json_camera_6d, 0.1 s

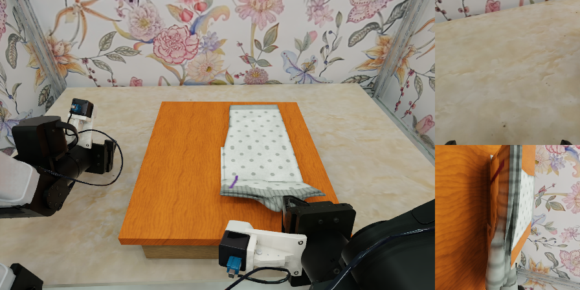R 105 88 371, -15 -35 93, 0 -94 -35, 12. L -280 -6 605, 1 -34 94, 98 17 5, 68. Camera 472, 0 -75 -66
{"right": {"position": [0.105, 0.088, 0.371], "rotation": [-0.988, 0.050, -0.143, 0.004, -0.937, -0.350], "gripper": 0.012}, "left": {"position": [-0.280, -0.006, 0.605], "rotation": [0.174, -0.924, -0.340, 0.985, 0.167, 0.049], "gripper": 0.068}}

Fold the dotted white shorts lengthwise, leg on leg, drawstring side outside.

{"right": {"position": [0.107, 0.101, 0.373], "rotation": [-0.990, 0.050, -0.130, -0.002, -0.937, -0.349], "gripper": 0.009}, "left": {"position": [-0.280, -0.006, 0.605], "rotation": [0.173, -0.924, -0.341, 0.985, 0.166, 0.048], "gripper": 0.067}}
